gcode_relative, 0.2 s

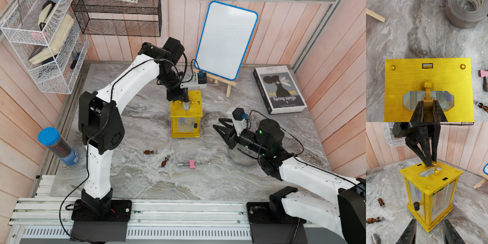R 267 -98 180, 62 76 -20, 78 -63 0, 29. L 367 17 194, 5 -49 -87, -100 -3 -4, 11. Camera -151 41 839, 54 -2 -84, 1 -100 2

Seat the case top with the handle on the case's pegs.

T1 G91 G1 X0.0 Y0.0 Z0.0 A0.0 B0.0 C0.0 S29.0
T2 G91 G1 X4.7 Y-0.9 Z-2.2 A0.0 B-0.2 C-0.2 S0.0
